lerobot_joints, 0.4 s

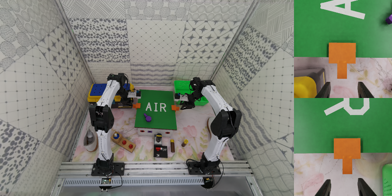R joints 6 109 105 -81 -24 -79, 367 -196 181, 3 42 -91, 100 -7 0, 41. L joints -9 121 122 -88 24 85, 396 174 182, -3 -43 -90, -100 7 0, 40. Camera -132 80 886, 63 -2 -77, -1 -100 2
{"right_j1.pos": 6.4, "right_j2.pos": 109.0, "right_j3.pos": 104.6, "right_j4.pos": -80.6, "right_j5.pos": -24.5, "right_j6.pos": -79.2, "right_grip.pos": 45, "left_j1.pos": -8.9, "left_j2.pos": 120.7, "left_j3.pos": 121.9, "left_j4.pos": -88.2, "left_j5.pos": 24.2, "left_j6.pos": 84.7, "left_grip.pos": 44}

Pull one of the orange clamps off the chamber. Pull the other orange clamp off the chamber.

{"right_j1.pos": 7.5, "right_j2.pos": 109.6, "right_j3.pos": 101.8, "right_j4.pos": -74.7, "right_j5.pos": -24.7, "right_j6.pos": -77.4, "right_grip.pos": 44, "left_j1.pos": -9.8, "left_j2.pos": 120.3, "left_j3.pos": 116.6, "left_j4.pos": -81.6, "left_j5.pos": 24.5, "left_j6.pos": 83.2, "left_grip.pos": 44}
